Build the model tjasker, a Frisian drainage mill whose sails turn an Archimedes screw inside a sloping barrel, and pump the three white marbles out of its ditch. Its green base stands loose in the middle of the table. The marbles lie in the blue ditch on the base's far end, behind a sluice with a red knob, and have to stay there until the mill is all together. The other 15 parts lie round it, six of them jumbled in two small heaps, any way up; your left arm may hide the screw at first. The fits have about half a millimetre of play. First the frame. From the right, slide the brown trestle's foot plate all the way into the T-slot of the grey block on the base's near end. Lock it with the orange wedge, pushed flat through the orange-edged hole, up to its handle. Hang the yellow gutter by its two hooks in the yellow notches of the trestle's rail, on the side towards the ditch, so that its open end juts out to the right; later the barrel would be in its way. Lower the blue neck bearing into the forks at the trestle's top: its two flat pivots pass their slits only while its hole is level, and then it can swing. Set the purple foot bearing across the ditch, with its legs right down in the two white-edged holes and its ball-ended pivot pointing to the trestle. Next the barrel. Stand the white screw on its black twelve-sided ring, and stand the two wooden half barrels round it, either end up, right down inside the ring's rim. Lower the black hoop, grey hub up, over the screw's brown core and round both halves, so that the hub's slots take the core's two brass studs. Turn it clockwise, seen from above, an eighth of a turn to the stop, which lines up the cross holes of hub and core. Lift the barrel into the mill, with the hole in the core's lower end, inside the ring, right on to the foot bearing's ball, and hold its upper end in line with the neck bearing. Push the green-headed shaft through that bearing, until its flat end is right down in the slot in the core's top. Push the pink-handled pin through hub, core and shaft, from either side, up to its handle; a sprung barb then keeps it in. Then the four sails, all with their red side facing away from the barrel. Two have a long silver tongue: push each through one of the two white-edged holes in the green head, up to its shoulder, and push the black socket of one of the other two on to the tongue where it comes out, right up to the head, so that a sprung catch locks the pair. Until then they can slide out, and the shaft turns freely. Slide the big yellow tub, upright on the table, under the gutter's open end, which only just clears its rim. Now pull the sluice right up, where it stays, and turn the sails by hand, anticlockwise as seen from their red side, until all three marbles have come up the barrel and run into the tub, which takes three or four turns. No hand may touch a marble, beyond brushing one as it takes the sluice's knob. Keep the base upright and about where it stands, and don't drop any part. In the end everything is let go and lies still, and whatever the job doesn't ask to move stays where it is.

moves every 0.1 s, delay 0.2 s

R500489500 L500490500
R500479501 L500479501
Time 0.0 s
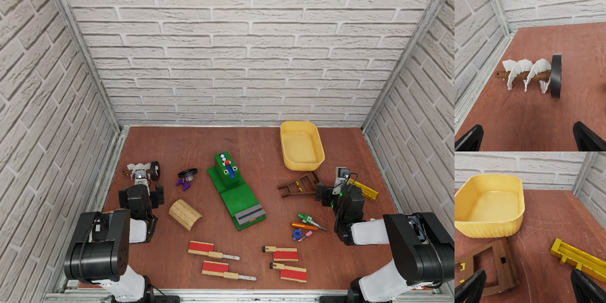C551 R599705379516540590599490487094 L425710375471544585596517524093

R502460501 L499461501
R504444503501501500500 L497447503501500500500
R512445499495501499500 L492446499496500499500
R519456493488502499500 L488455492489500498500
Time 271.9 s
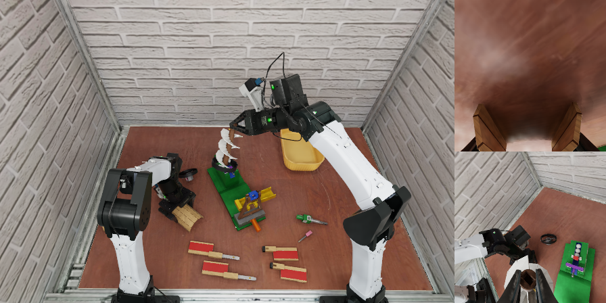C551 R507637385422553533559547566018 L464725358522596485562498578071

R488510491508479506490 L467463484504510493490
R484510491509480505490 L467470481504511493490
R478522495509482503490 L469477471503515491490
R472530498510483501490 L473481466503517490490
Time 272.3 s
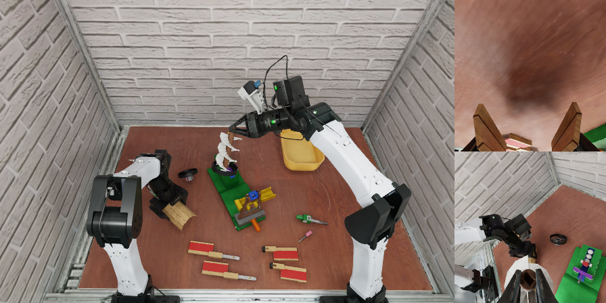C551 R506638382414548520544547576018 L456717356524596488565493576071

R467539500510484499490 L474481467504518489490
R464547500510484498490 L477480468506518489490
R464549499511485497490 L481481468508519489490
R466546499511486498490 L484482467508518489490
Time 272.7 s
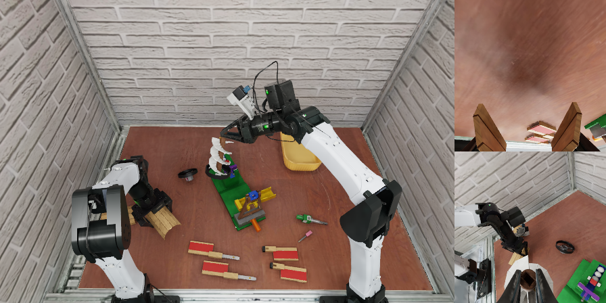C551 R498642380411544511530540587018 L446713347529595488572486568071

R466545497512486498490 L487483467509518489490
R466546496512485498490 L489484468510518489490
R466547495512486498490 L491485468511518489490
R466548493512486499490 L495485472512517489490
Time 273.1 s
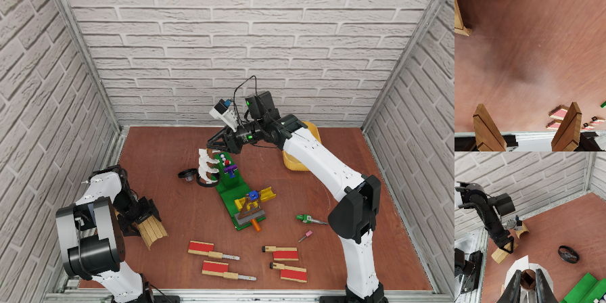C551 R488652378411545503518529594018 L439710337535593491579475556071

R467545491513486500490 L499485475513517490490
R468543490513486500490 L502485477513517490490
R469547489512486500490 L504483484513517491490
R470551488511486499490 L506481490514517492490
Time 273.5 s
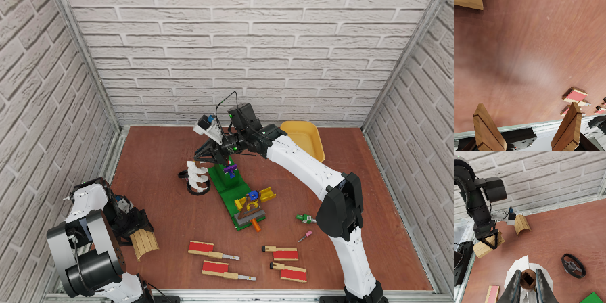C551 R478662375411546496505518598018 L435708328541591495583465542071

R471550488511486500490 L508481495514516492490
R474549487511487500490 L510478498515517493490
R475548487511487501490 L512475501515518493490
R481540490509490501490 L511477503513516493490
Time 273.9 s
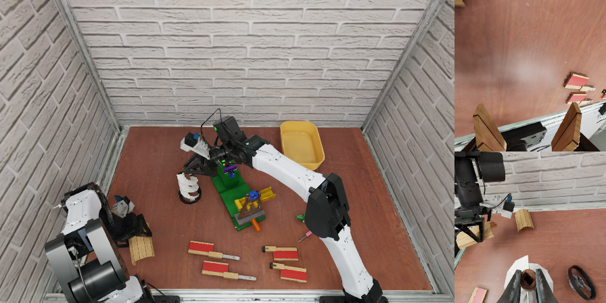C551 R469674371412547490493508599018 L435705326545589499587457525071

R487540494506493501490 L511473506515516494490
R492540497504495500490 L510470508517517494490
R496538499502496499490 L512466509520519494490
R497535500501497498490 L514464509521521494490
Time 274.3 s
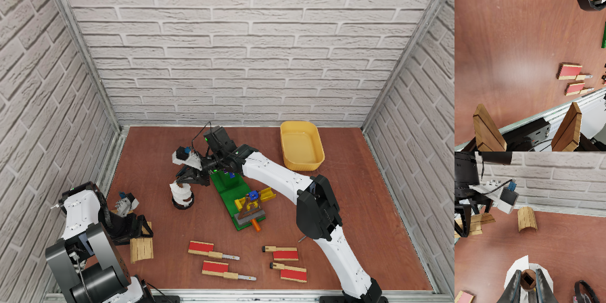C551 R463681367413547487484498599018 L437701326548588501587452507071

R498531498499498498490 L515464508522521494490
R499527498499498498490 L516464507522522494490
R500525497498498498490 L515466508522521494490
R500524497498498498490 L515469510522521493490
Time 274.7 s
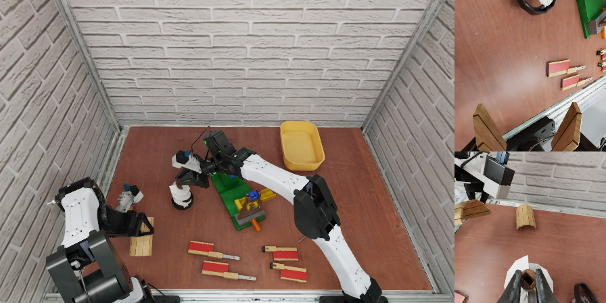C551 R462685368412546487483496598018 L439695328551586507585451482071

R500524497498498498490 L513477516523519491490
R500524497498498497490 L511485521524517489490
R500522497498498497490 L509492527524516486490
R500516497498499498490 L507498532525514485490
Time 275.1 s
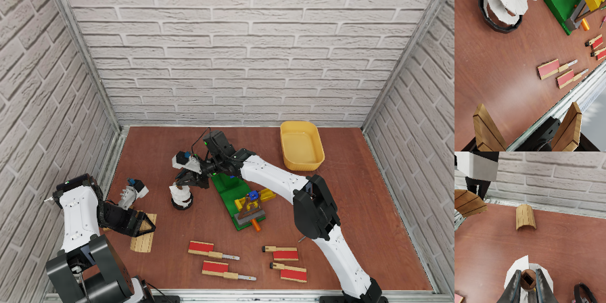C551 R462686368412546487482495598018 L441690331556582512577453457071

R501507497 L506502534527513485490
L505502534529511486490
R499495500 L504503532530510486490
R499494501 L503503532531509486490
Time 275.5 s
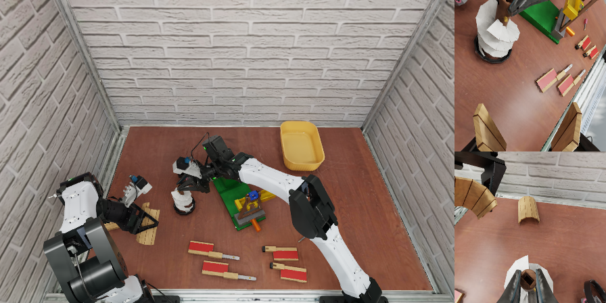C551 R462692367414549484481498598018 L443693338568572516564454438071

R499494501 L502502531531507487490
R499495501 L501501530532506487490
R500495501 L500500529533504488490
R500495501 L498500527533503488490
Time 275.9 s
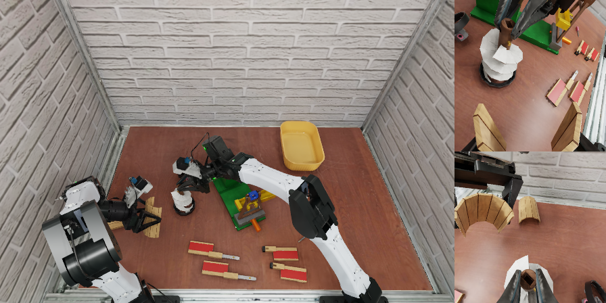C551 R462692367414548484481498598018 L444699345577559523552463423071

R500495501 L498501526534502489490
R500496501 L497499524533500490490
R500495501 L497496519527499492490
R500496501 L499493517522498493490
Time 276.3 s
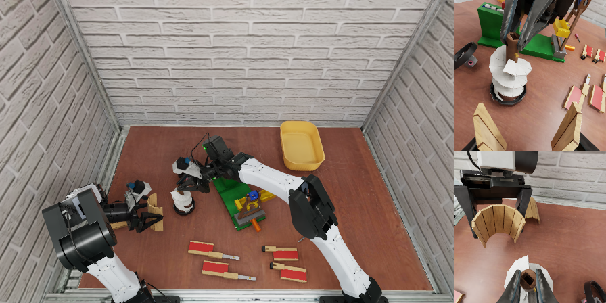C551 R462692367414548484481498598018 L445703351583545532545479413071

R500496501 L500492516517498494490
R500496501 L502494514514498494490
R500496501 L503495513512498494490
R500496500 L504495511510498494490
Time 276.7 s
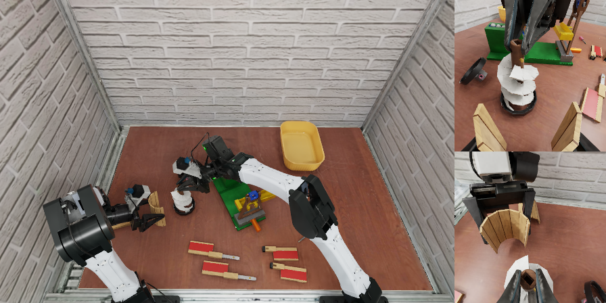C551 R462692367414548484481498598018 L445705355585536539544493411071

R500498500 L504494511508498494490
L503493511507498494490
L502492510505498494490
L500491508504498494490
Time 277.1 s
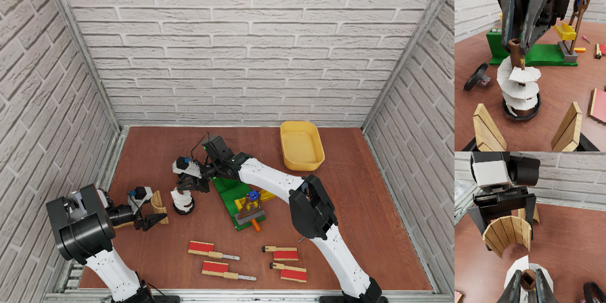C551 R462692367414548485481497598018 L447706357585533541544499410071

L499490506503498494490
L499490504503498494490
L500490504503498494490
L500491504502498495490
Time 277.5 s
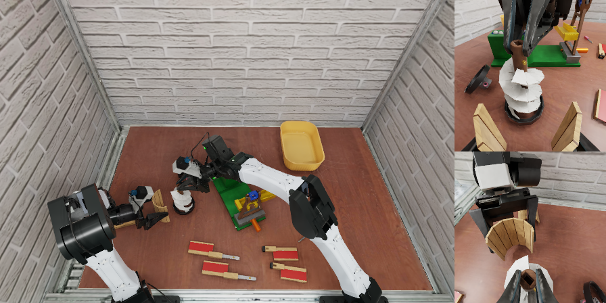C551 R462692367414548485481497598018 L447707358585532542544501410071

L499492503502498495490
L499494502501499497490
L500496501
hold
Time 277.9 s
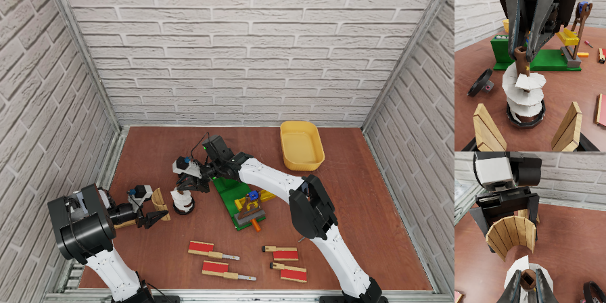C551 R462692367414548485481497598018 L447705359586528543545500411071

hold
hold
hold
R500500500
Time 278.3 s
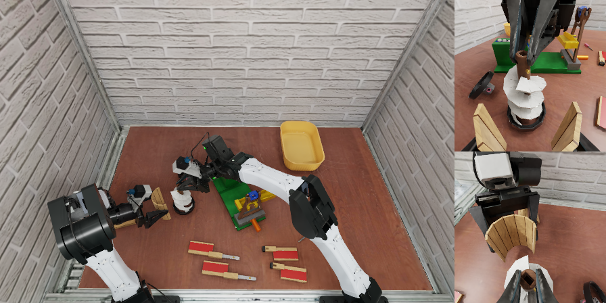C551 R462692367414548485481497598018 L448704359586527544545500411071

R499501501
R499503501
R499505500
R499506500
R500509500
